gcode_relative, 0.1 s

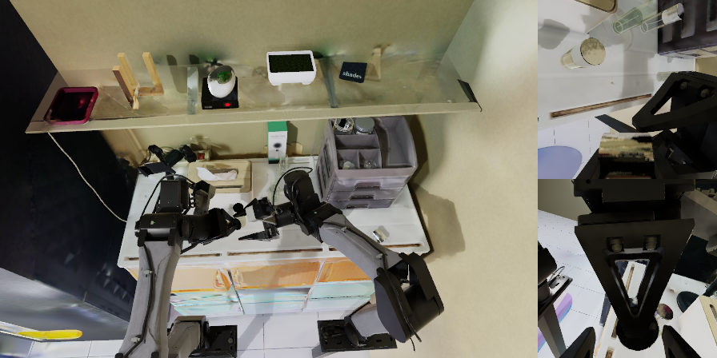R 240 88 184, -14 97 -22, 96 19 22, 58. L 239 116 188, 32 -61 -73, -2 -77 64, 37. Camera -86 33 903, 55 -3 -84, -5 -100 0

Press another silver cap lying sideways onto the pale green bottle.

T1 G91 G1 X-1.0 Y1.6 Z-0.6 A-0.1 B0.2 C0.3 S57.9
T2 G91 G1 X0.0 Y0.0 Z0.0 A0.0 B0.0 C0.0 S0.0
